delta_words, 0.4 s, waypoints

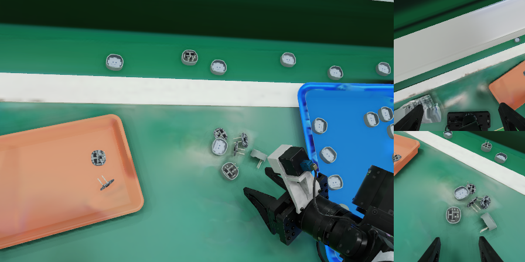R 282 660 177, -52 64 57, 73 0 68, 49. L -293 403 272, 13 88 45, 97 -1 -26, 94. Camera 705, 24 90 35, 97 -26 0

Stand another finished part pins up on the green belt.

R left 18 up 2 away 3 tipaway 4 tipleft 4 open 1 L right 0 open 1
